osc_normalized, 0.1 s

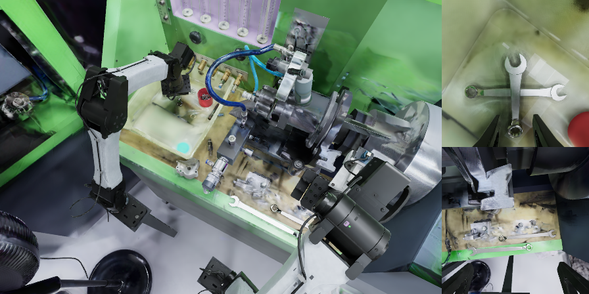R 283 -270 307, 48 2 -88, 2 -100 -1, 95. L 447 321 45, 23 23 -95, 68 -73 -1, 37. Camera 45 -152 853, 34 23 -91, 56 -83 0

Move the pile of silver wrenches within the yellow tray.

[0.000, 0.000, 0.000, 0.000, 0.000, 0.000, -1.00, -0.009, -0.004, -0.043, 0.000, 0.000, 0.000, 0.25]
